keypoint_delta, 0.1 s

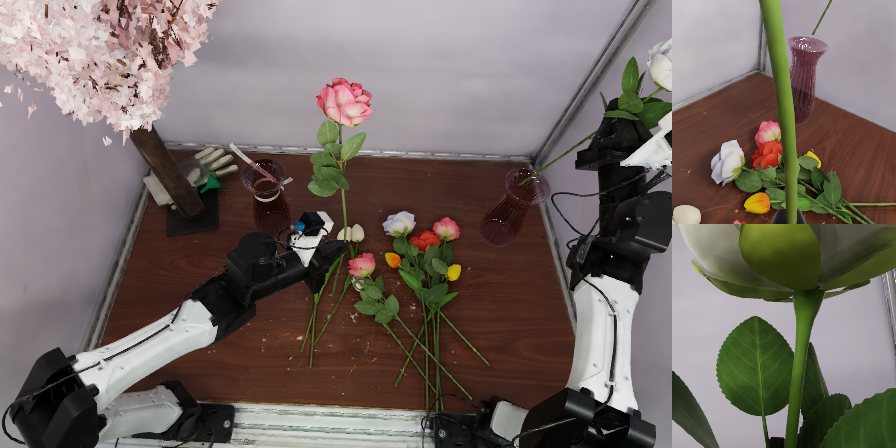R 426 425 471, 2 -43 90, 98 17 6, 0. L 19 674 371, 84 18 51, 53 -11 -84, 0. Camera 959, 1 85 53, 100 -1 0

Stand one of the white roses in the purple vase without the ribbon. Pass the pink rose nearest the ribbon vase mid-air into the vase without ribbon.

R499499499500501499500501499 L500485498503483499504483499
